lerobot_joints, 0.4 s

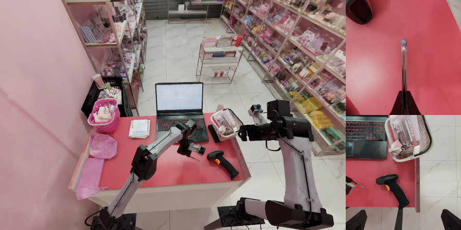R joints -12 76 98 -84 -7 -11, 274 -347 326, 48 2 -87, 1 -100 -2, 95. L joints -46 147 139 -78 19 73, 312 -90 63, -21 -26 -94, -87 49 6, 6. Camera -81 24 901, 65 -4 -76, -6 -100 -1
{"right_j1.pos": -11.8, "right_j2.pos": 76.0, "right_j3.pos": 98.2, "right_j4.pos": -83.9, "right_j5.pos": -6.7, "right_j6.pos": -10.6, "right_grip.pos": 100, "left_j1.pos": -45.6, "left_j2.pos": 147.4, "left_j3.pos": 138.5, "left_j4.pos": -78.4, "left_j5.pos": 19.3, "left_j6.pos": 72.6, "left_grip.pos": 6}

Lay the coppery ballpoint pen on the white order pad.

{"right_j1.pos": -11.8, "right_j2.pos": 76.0, "right_j3.pos": 98.2, "right_j4.pos": -83.9, "right_j5.pos": -6.7, "right_j6.pos": -10.6, "right_grip.pos": 100, "left_j1.pos": -45.2, "left_j2.pos": 146.7, "left_j3.pos": 138.9, "left_j4.pos": -77.8, "left_j5.pos": 18.9, "left_j6.pos": 72.5, "left_grip.pos": 0}
